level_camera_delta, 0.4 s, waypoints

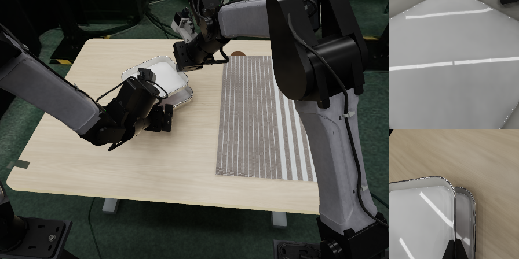R -66 484 597, -55 76 35, 79 33 52, 2. L -140 545 497, 16 59 79, 98 1 -20, 92. Camera 567, -4 79 61, 100 5 0

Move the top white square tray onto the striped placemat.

R570460490501510499498 L492500484500500499500
